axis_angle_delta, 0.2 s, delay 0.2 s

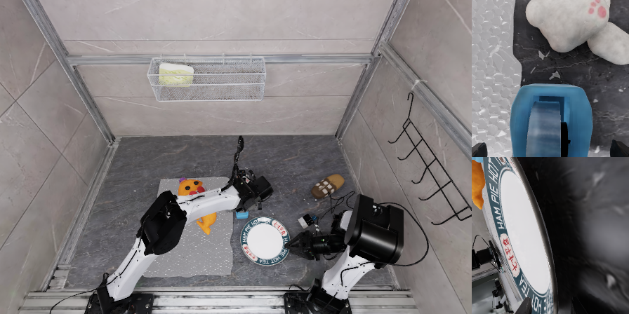R 177 -246 23, 9 85 -52, -12 -51 -85, 28. L 349 -76 45, 48 8 -87, 10 -99 -3, 89. Camera -125 -56 881, 65 0 -76, 0 -100 0

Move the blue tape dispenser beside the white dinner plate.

right position: 1.5 0.8 0.1; rotation: -0.26 -0.71 -0.66 3.3; gripper: 2.8
left position: 1.2 -0.3 -2.3; rotation: -0.84 -0.08 -0.54 1.8; gripper: 8.8
